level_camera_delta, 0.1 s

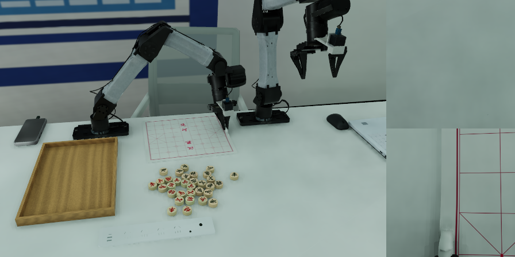R 120 680 1125, 17 88 -45, -98 10 -18, 8. L 360 396 946, 7 88 -46, -98 -1 -17, 95. Camera 701, 0 52 85, 100 0 0

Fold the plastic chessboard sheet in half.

R485473497501499503492
